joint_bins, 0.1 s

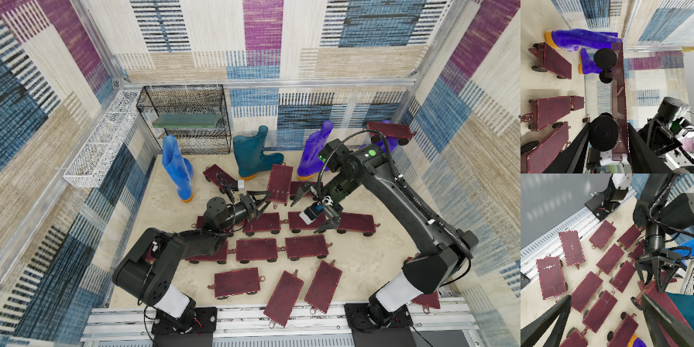R joints 29 92 104 -92 -39 -105, 209 -71 285, -20 60 -77, 72 63 30, 92. L joints -27 90 31 61 34 -88, 324 34 210, 47 -88 2, -5 0 100, 45. Camera -114 57 879, 63 0 -78, -2 -100 -2

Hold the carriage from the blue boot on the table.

128 128 128 128 128 128 255 126 131 120 135 146 127 75
